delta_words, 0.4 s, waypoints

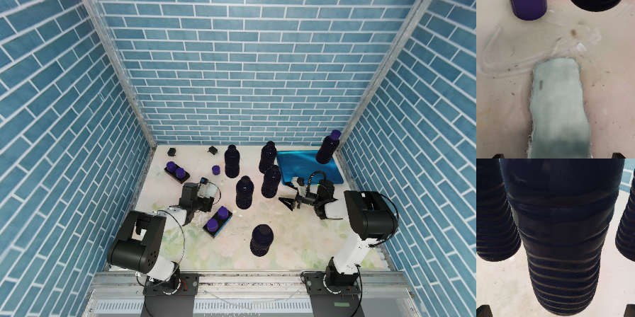R 235 803 479, -86 23 45, 47 3 88, 93. L -141 843 466, 27 69 67, 93 -2 -36, 72. Camera 882, 1 76 65, 100 -2 0

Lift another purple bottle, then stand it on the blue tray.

R left 31 up 3 away 26 tipaway 3 ccw 5 tipleft 4 open 1 L right 13 up 2 away 33 tipaway 5 ccw 1 tipright 1 open 1
